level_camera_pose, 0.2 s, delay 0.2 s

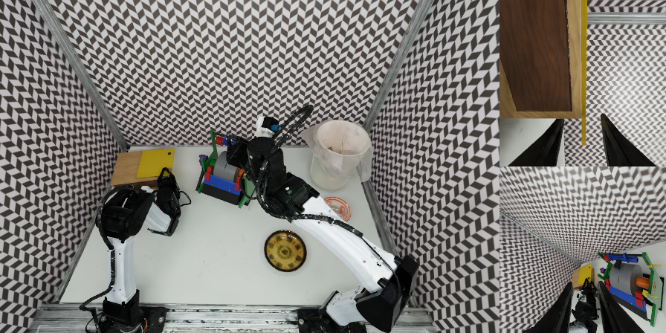R -43 470 472, -42 17 89, 70 68 20, 35. L -349 792 607, -32 0 95, 0 -100 0, 52. Camera 887, -1 78 63, 100 1 0
R489617368458517589570568520035 L413698402468500595500400500052

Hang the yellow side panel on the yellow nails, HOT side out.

R489617368457517589570568520036 L413698402468500595500400500000
